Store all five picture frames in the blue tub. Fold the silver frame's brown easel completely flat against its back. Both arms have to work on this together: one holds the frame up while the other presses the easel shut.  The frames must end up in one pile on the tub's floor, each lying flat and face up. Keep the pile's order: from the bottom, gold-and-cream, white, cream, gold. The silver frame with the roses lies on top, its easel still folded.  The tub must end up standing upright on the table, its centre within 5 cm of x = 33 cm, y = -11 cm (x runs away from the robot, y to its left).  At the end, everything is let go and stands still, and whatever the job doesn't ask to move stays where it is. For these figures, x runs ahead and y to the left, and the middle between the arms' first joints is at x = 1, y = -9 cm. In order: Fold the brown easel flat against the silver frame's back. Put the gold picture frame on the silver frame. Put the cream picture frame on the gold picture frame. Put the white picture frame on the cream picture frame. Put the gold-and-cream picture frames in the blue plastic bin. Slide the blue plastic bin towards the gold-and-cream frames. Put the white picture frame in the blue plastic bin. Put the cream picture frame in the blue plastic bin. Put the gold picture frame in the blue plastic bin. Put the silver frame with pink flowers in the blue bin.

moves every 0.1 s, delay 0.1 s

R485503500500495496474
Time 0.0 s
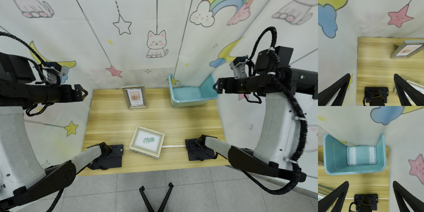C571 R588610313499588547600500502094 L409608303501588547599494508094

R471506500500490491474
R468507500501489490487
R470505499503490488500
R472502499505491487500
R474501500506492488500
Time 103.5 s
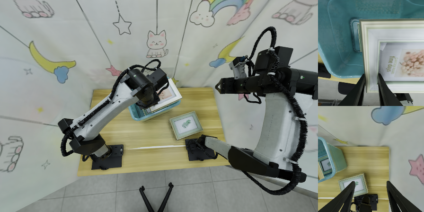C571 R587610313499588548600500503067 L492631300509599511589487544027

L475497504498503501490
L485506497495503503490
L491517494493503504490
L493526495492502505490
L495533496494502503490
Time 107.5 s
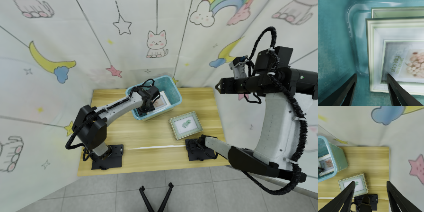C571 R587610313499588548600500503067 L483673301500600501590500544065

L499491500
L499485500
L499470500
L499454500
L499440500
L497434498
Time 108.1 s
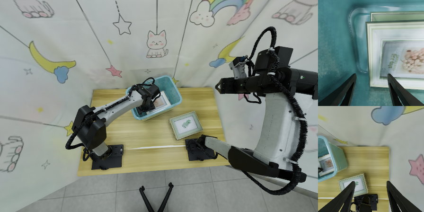C571 R587610313499588548600500503067 L484668302500600501590499544067

L493432494
L491432491
L489432490499501499500
L488434488500501499500
L497441480501501497500
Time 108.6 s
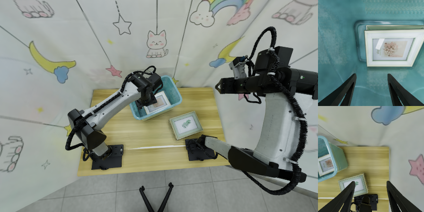C571 R587610313499588548600500503067 L487647304503600504590495543067

L507446474504502494500
L518461467503502495500
L526469462502501495500
L529471463502500494500
L519475474502498495500
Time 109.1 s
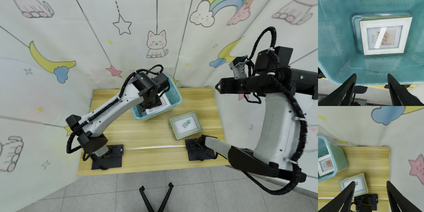C571 R587610313499588548600500503067 L495638296506600506592492539067

L519479476501497495500
L522482475500497495500
L529484471500499495500
L523487476499499496500
L523489476499499497500
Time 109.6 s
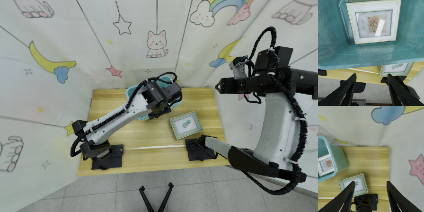C571 R587610313499588548600500503067 L507635287511599508592487537067

L524490476499498496500
L529489472499498496500
L523489475499499496500
L522495477499499497500
L520501479498498499500
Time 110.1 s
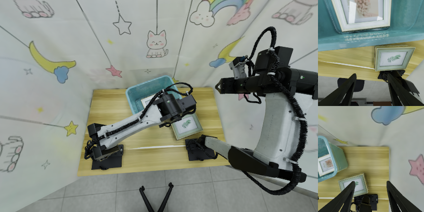C571 R587610313499588548600500503067 L519637278513599507592485535067

L526505477498499499500
L521502480
L518506481498499500500
L519508483498499500500
L524513482498499501500
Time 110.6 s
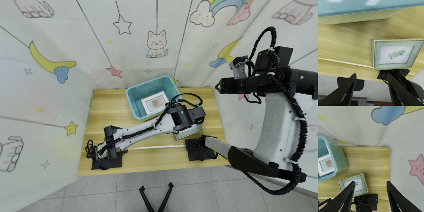C571 R587610313499588548600500503067 L527644270509599505593489535067

L518510484
L513513485498499502500
L510515487498499503500
L512517489498499502500
L509522490498499502500
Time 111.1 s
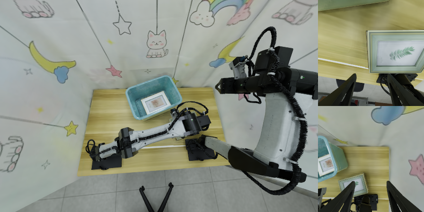C571 R587610313499588548600500503067 L534655265504600503594496534067

L505520493498499501500
L504515496
L505512498499499498500
L505505499
L506501499500499496500
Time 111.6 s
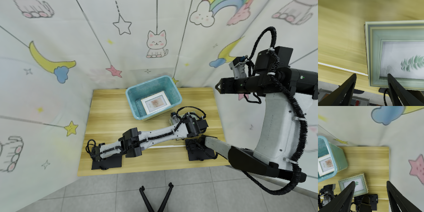C571 R587610313499588548600500503067 L535667263498600501594502534067

L504502498500499497500
L504502498
L504498498500499497500
L504501498500499497500
L504504498
